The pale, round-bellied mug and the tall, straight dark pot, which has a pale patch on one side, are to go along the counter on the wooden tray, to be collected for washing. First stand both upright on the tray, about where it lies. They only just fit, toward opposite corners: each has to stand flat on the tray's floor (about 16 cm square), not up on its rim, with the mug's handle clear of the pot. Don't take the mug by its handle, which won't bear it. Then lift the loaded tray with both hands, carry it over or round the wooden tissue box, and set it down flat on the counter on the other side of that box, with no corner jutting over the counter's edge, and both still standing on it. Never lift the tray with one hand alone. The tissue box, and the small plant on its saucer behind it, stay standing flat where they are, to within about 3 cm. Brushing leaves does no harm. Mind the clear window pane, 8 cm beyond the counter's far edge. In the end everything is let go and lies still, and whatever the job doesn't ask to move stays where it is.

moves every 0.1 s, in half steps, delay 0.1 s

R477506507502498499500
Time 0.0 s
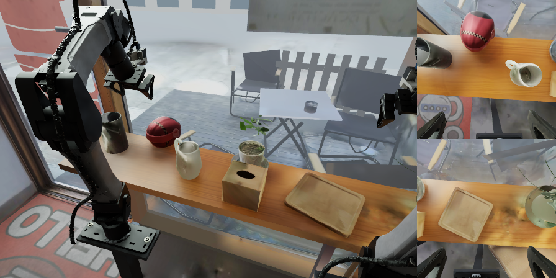C533 R617577370512589544596500473093 L445576420512588545596501471093

R454512515504496499500
R431518522506494500500
R424516524508496500500
R427514527510500499500
R427514529512502499500
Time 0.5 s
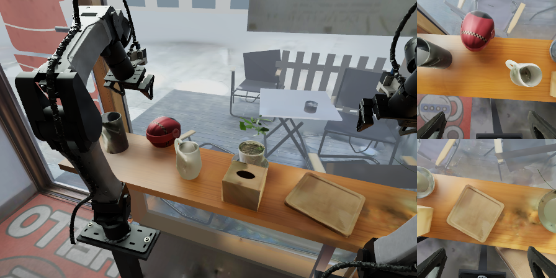C533 R605581373508589545598501481093 L445576420512588545596501471093

R430514530512504499500
R430514530512504499500
R432510532513504501500
R432512532515504500500
R432512532515504500500
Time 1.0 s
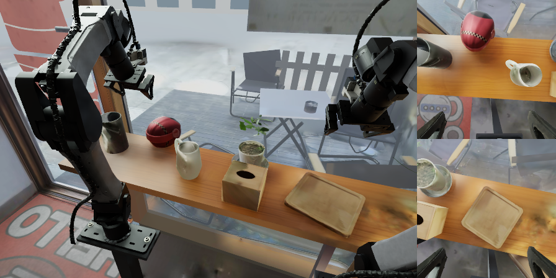C533 R588586378505588548599501487093 L445576420512588545596501471093

R429514535513504501500
R429514537513504501500
R430518539513504501500
R429522537510504499500
R427520537512504499500
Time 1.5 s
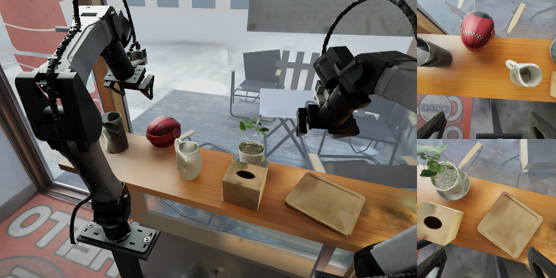C533 R572590383503585552600502492093 L445576420512588545596501471093

R426518538512504499500
R426518538513502501500
R427518537513502501500
R426518538513502501500
R424518538513500501500
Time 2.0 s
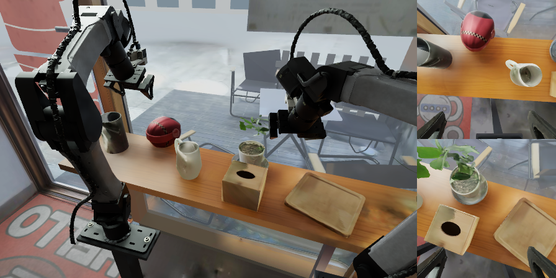C533 R556595388501583556600501496093 L445576420512588545596501471093

R422516539513500501500
R422510539513500502500
R418502542515500502500
R416498543518500503500
R415498543518498503500
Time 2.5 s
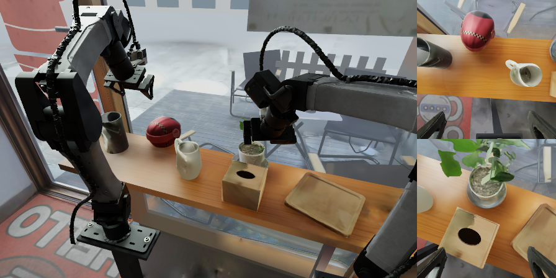C533 R540602393500582557600500501093 L445576420512588545596501471093

R416500541516498504500
R416502541516498504500
R414502541516498504500
R413502539516498504500
R413504539516498504500
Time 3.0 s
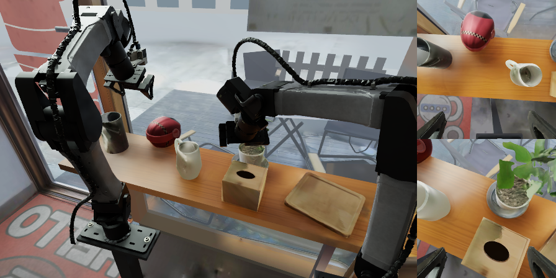C533 R523606399496579561600500506093 L445576420512588545596501471093

R413504539516498504500
R413504539515498502500
R413506537515496502500
R413506537513496502500
R414508535513496502500
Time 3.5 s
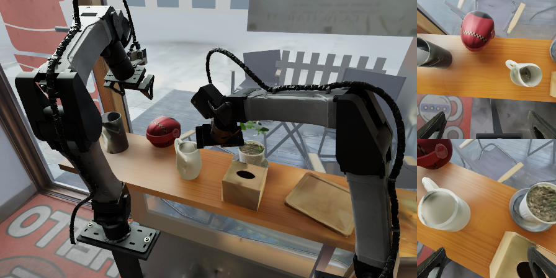C533 R506610405493576565599500511093 L445576420512588545596501471093

R439502528511498501500
R446502522511498501500
R450502521510498499500
R446500524510498499500
R459502518508498500500
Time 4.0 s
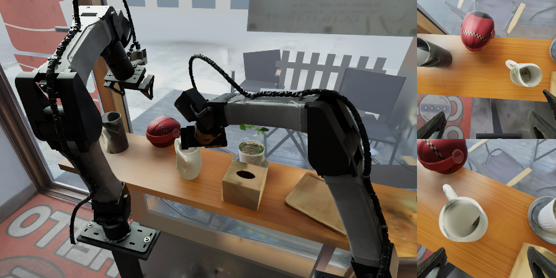C533 R495613410490573567599502513093 L445576420512588545596501471093

R468504511508498498500
R472502512508498498500
R466500514508498498500
R468502513508498498500
R472502510506498498500
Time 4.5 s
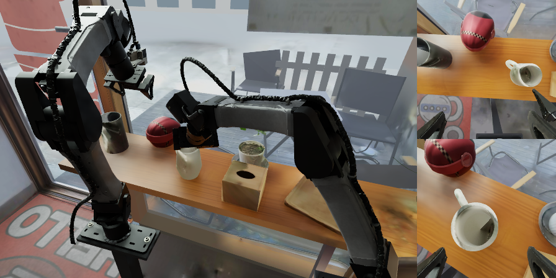C533 R489614412488572568599502515093 L445576420512588545596501471093

R477502509505500496500
R476502509505500496500
R477504507505498496500
R486506502503498495500
R492506500502500493500
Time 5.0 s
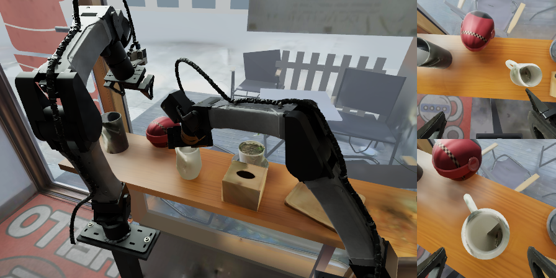C533 R485615413487571570599503516093 L445576420512588545596501471093

R494502502503500495500
R496502501
R498504499503500495500
R498504499503500495500
R496504499
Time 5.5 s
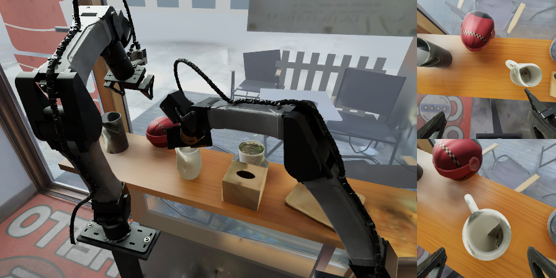C533 R484615413487571570599502516093 L445576420512588545596501471093

R498504499
hold
hold
hold
hold
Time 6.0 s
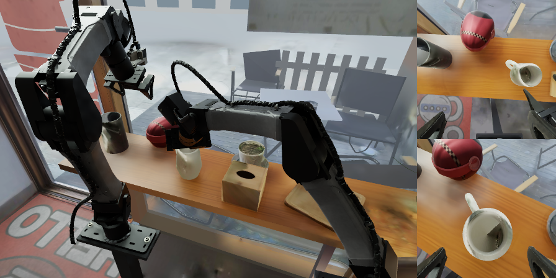C533 R484615413488570570599500516093 L445576420512588545596501471093

R501514510
R499528519
R498544528
R497554534
R498556536
R499552540
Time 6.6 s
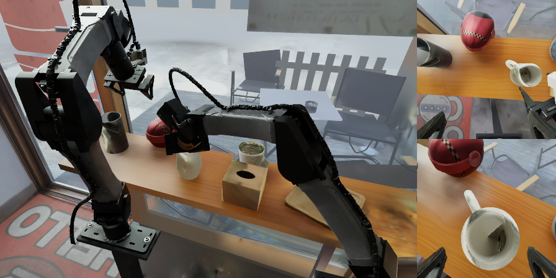C533 R483621415489570570599498517093 L445576420512588545596501471093

R500544535
R498540528
R497526520
R498514513
R499508511
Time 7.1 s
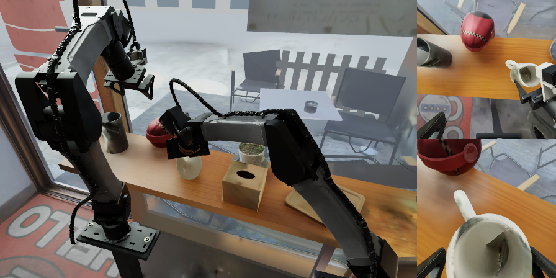C533 R483628419490570571599498516093 L445576420512588545596501471093

R501508510
R502510508499500504460
R502510508499500504460
R502512506497500503460
R501510504497500503460
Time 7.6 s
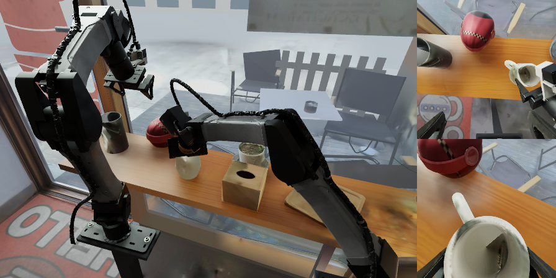C533 R482627420489569571599499517082 L445576420512588545596501471093

R502510501497500503460
R502492501
R504472501
R504446499
R506420498
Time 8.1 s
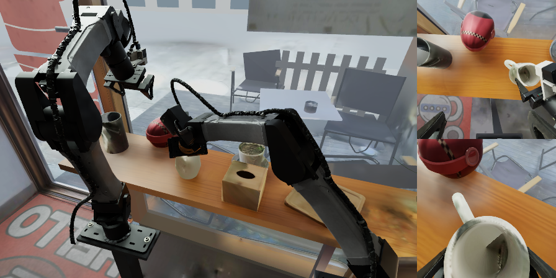C533 R482627420488570571599499517082 L445576420512588545596501471093

R503398495
R499378496507504502490
R496384501512504505490
R499404502514504506490
R500430500512504505490
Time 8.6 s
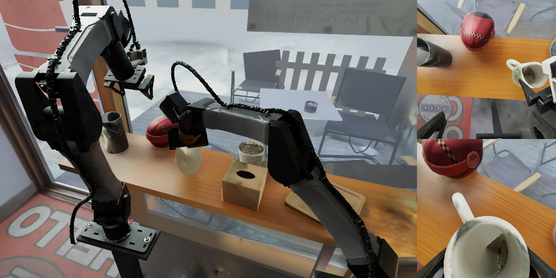C533 R483620420489574566598499518082 L445576420512588545596501471093

R502440499511504503490
R499436502514504504490
R493434506515504508490
R494434508515504508490
R496440509515504508490
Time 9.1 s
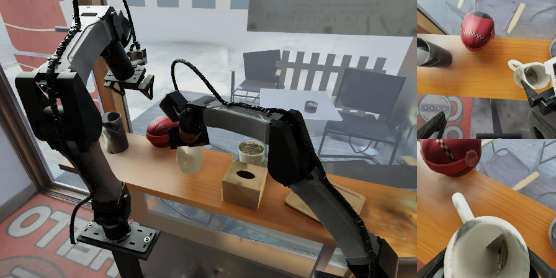C533 R484618419490575566598498518082 L445576420512588545596501471093

R500454506512504505490
R501468502507502504490
R498472499505500505490
R495472497505500505490
R495474497504500505490
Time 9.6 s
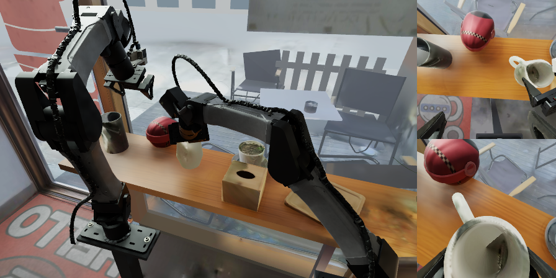C533 R484615421491572569599498516082 L445576420512588545596501471093

R495478497
R496484499
R496492501
R498496501
hold
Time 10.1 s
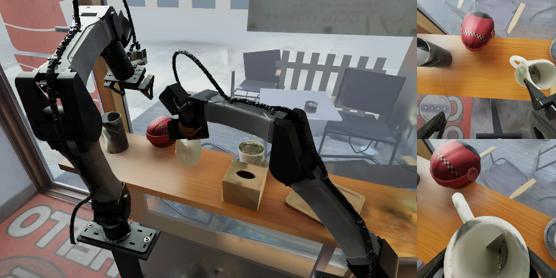C533 R483612421489570570599499515082 L445576420512588545596501471093

R500504500
R500504500
R500504500
hold
R500504500
R500504500
R500504500
R500504500
R513486496
R529468492
R550454486
R565446481
R576452482499500498490
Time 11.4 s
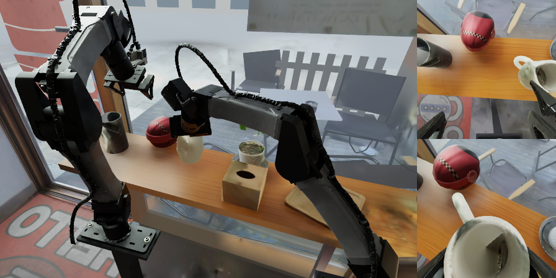C533 R485608419489570570599500516082 L445576420512588545596501471093

R582464489
R585482490
R582494489496500495490
R578500488
R575500487
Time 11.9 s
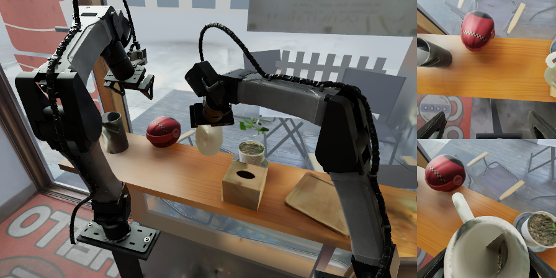C533 R503595414490569571599500513082 L445576420512588545596501471093

R577502484499498498490
R579502484
R579506486
R577508486
R576514489498498499490
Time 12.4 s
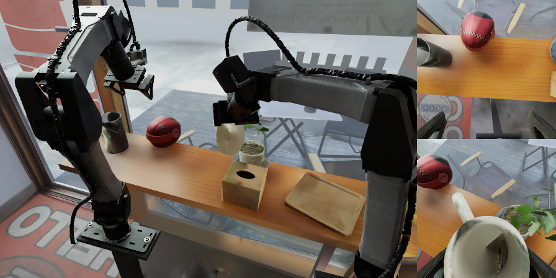C533 R520591409491569572599500512082 L445576420512588545596501471093

R575518487
R575522487
R575524485497496497490
R575526485497496497490
R570528484497494497490
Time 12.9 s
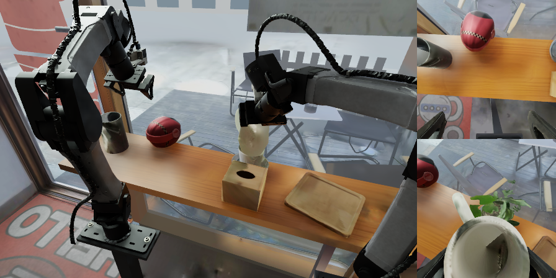C533 R538590404493569572600500509082 L445576420512588545596501471093

R571530486496494499490
R571534486496494499490
R569536487496494499490
R566540485496492499490
R565542486496490499490
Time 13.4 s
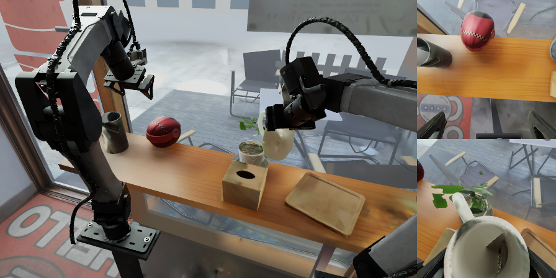C533 R556591399495568573600500507082 L445576420512588545596501471093

R563544486496490499490
R561544487496490499490
R559546487498490499490
R559548487498488501490
R559550487496488501490
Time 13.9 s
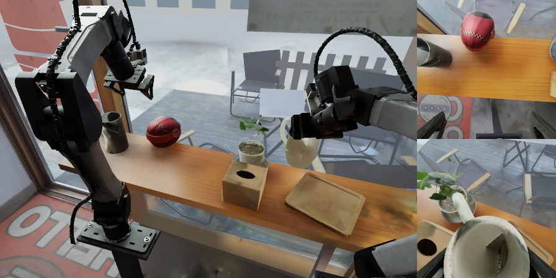C533 R573595394497568573600499505082 L445576420512588545596501471093

R557552490496488501490
R554552491499486502490
R551556490499486502490
R553556489499486502490
R549556490499484502490
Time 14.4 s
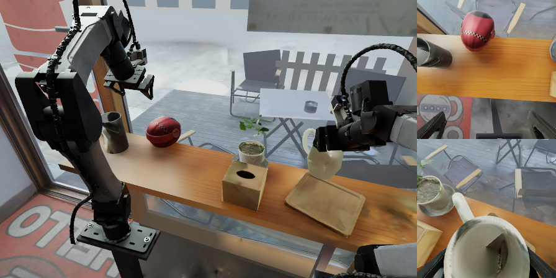C533 R590601389501569572600498501082 L445576420512588545596501471093

R550556492499482504490
R541554492501482504490
R532550495502482506490
R518546499502480506490
R504534505502480508490
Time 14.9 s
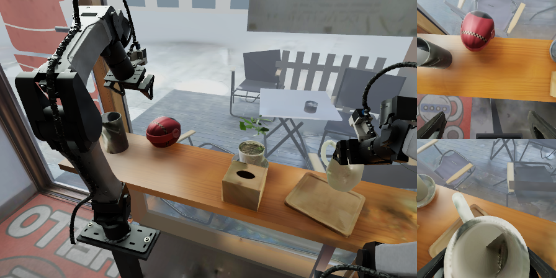C533 R604609384503570571600497499082 L445576420512588545596501471093

R500532506502482508490
R498534507502482508490
R501540504500486508490
R501542502498486509490
R499540502496486509490
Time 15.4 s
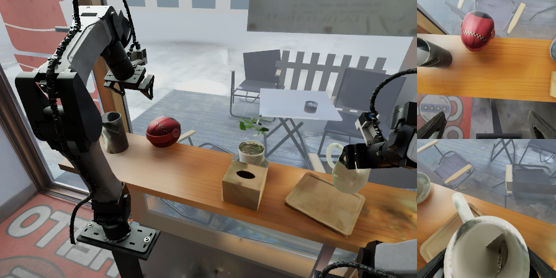C533 R608610383502568573600495501082 L445576420512588545596501471093

R497538505497486511490
R497540505497486511490
R497542503497488511490
R491538505499488511490
R485536506497488511490
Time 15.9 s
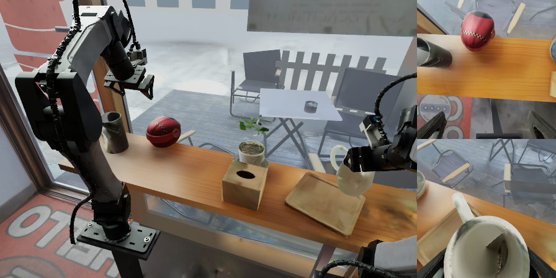C533 R611612383503568573600495501082 L445576420512588545596501471093

R483534507498486513490
R483532507498486513490
R483532507498488513490
R483530507497488511490
R483526505499490511490
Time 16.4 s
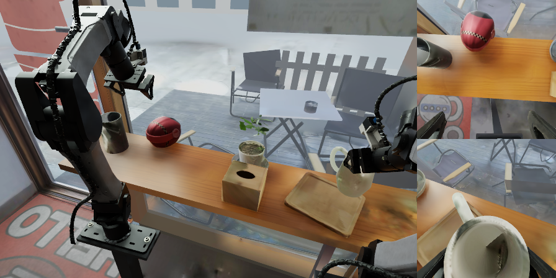C533 R611613383501569573600496503082 L445576420512588545596501471093

R486516502500492508490
R490504503502494506490
R495498504
hold
hold
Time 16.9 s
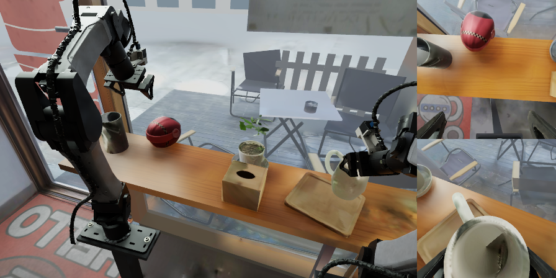C533 R609616383495569572600500507082 L445576420512588545596501471093

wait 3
R504514499
R506528500499502498490
R506538500
R506542498
R506530498
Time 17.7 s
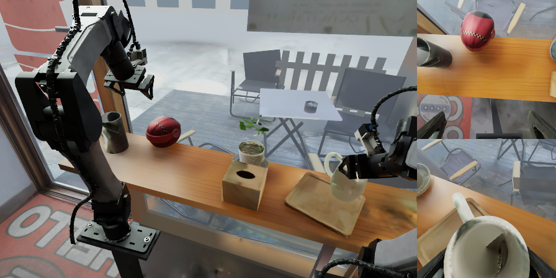C533 R609620384494569572600500508082 L445576420512588545596501471093

R506520500
R507516502
R506520500
R508524498
R510524497
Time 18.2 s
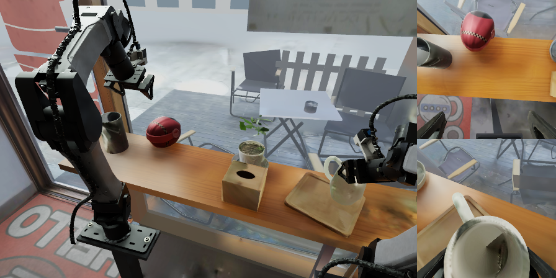C533 R610623384495569572600500507082 L445576420512588545596501471093

R508518498
R504512499
R499508498
R497508497
R497510497
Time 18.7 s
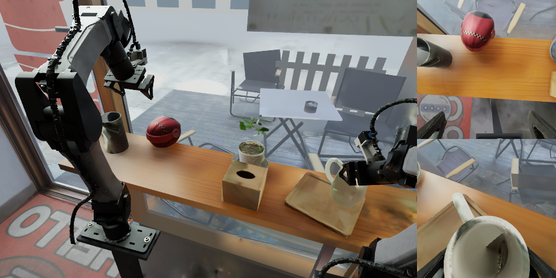C533 R612625384496569573600499507082 L445576420512588545596501471093

R498510494
R498508494
R499508496
R499508496
R499508496
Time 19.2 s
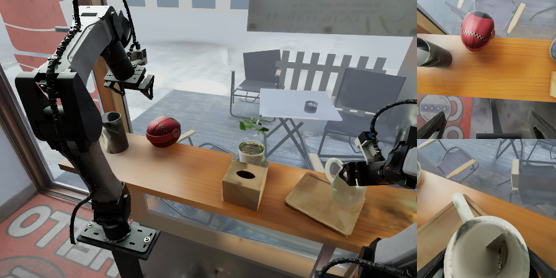C533 R612625384495568573600499507082 L445576420512588545596501471093

R497508497
R498508494
R498508494
R498508494
R498508494
R498508494
R498508494 L484510515502502499495
R499506496 L465520531502504499495
R499506496 L449532548503506497491
R499506496 L448536558505510496493
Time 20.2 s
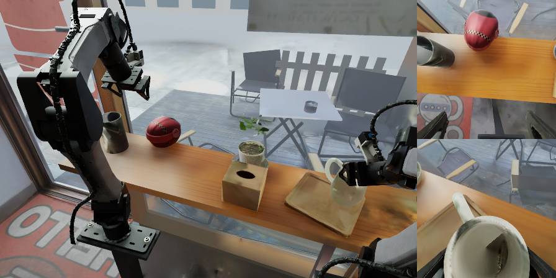C533 R612625384495568573600499507082 L441578422511589545596501473088

R499506496 L450534564507514496490
R499506496 L452530566509516495494
R499506496498500501514 L452528566512518497491
R499506496498500501511 L452530564512518497494
R498484486498500501511 L452532564511518495490
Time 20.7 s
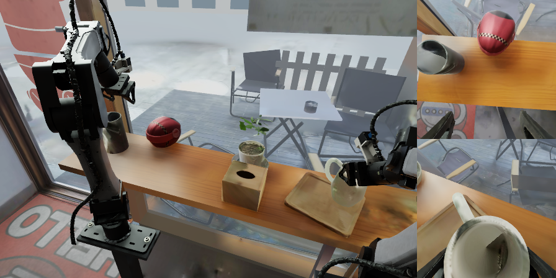C533 R612625384495568573600499507087 L428586432513588545596500471073

R502458479 L450532564511516495493
R504432470 L450530566511516495491
R503412468 L450526566512516497494
R508406471500500500500 L449518569513516496491
R510414468492502502500 L447514569516514498493
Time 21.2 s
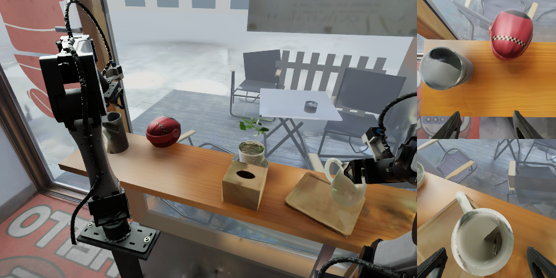C533 R613617380497568574600498506092 L416596443518588545594498467059

R513416471483510505500 L450510564516514498490
R515416473475516507500 L456510558513514496493
R516426475473520508500 L464506550513512496500
R495436468469524509500 L468506547512512497494
R472442460466528512500 L468508542512510497494
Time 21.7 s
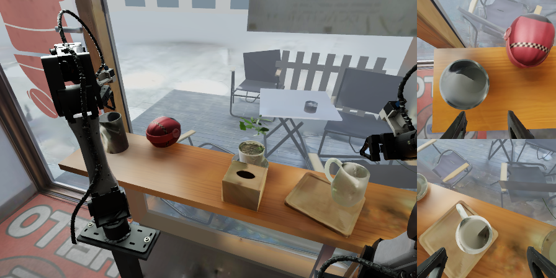C533 R618599378502572570600497500092 L406602453520586547593498463047

R455434459465530510500 L466508547512510497500
R467454464473524508500 L476504534509508495500
R489458462471528508500 L473504537509510495494
R506464461469530509500 L473504537509510495494
R509450466473528506500 L471508537509508495500
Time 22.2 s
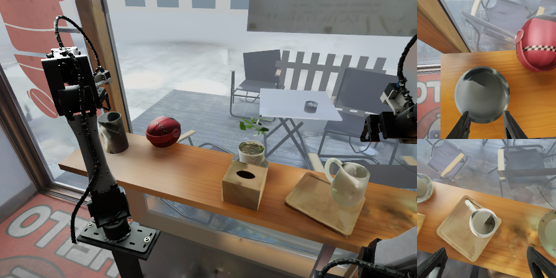C533 R613588375506581558599500489092 L399605460522584549592499460038

R502458470480522504500 L480512524505508495500
R501472468482518503500 L485508521505508495494
R502482472484514502500 L486502523507508494494
R506482477486512502500 L487502520505506495500
R507480481490510501500 L490504515504506493500
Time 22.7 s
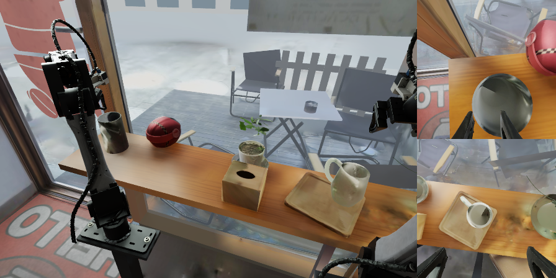C533 R615581373510586550598501479092 L394608465523583550591500458032

R507478481492510500500 L491506513502506493500
R508478483492508500500 L493504510502506493500
R508480483492510500500 L493504510502506493500
R510480483494510500500 L493504510502506493500
R506484484494508500500 L498504507502504493500
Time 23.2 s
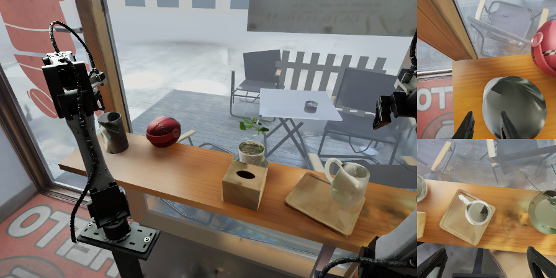C533 R616579372510588546597501477092 L391609468524583551590500457031

R504486484496508499500 L501502504502504493500
R502490487496506499500 L504500501502504493500
R502490487498506499500 L504500501502504493500
R503490489498506499500 L504500501502504493500
R503488489499506498500 L504500501502504493500
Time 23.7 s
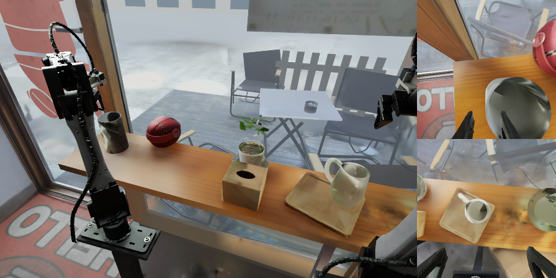C533 R617578372510589545597501476092 L390610468524583551590500457031

R504490491 L504500501500502494500
R502496493
R501498496
hold
hold
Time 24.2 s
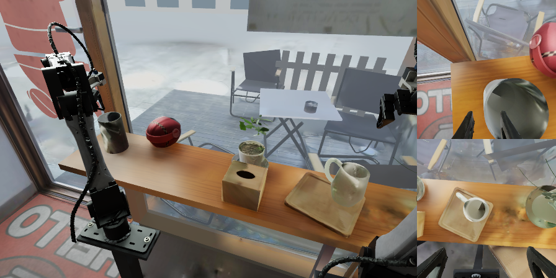C533 R617577370512589543596500473092 L391610468527582551590498456031

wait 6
L500516506501500502500
L501532510
L501548512
L503562512
L501552512
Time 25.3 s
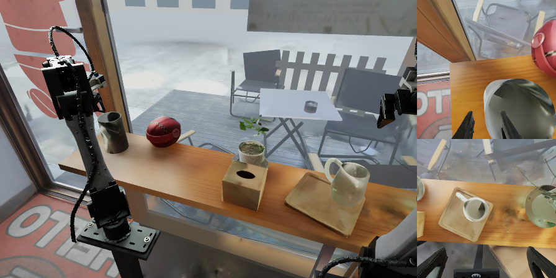C533 R617577370512589544596500473092 L390613469527582551590497456031

L499542513
L501528510
L502520506
L503516503
L505514503
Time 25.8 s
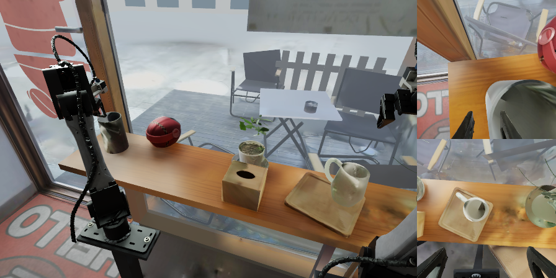C533 R617577370512589544596500473092 L390618470527581552590499456031

L504514501
L506514500
L506512498498500501491
L504506499499500502491
L500500500501500502482
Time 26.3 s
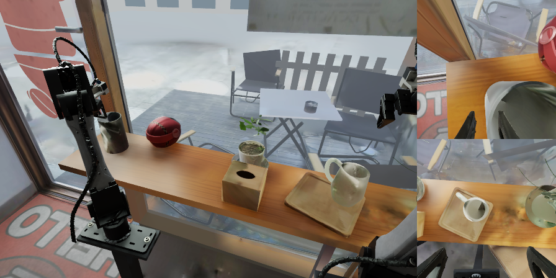C533 R617577370512589544596500473092 L391620470527581552589498455025

L496498499501498504484
L493498498501498504487
L495500495499498502491
L493498496499498502495
L495500497499498502495
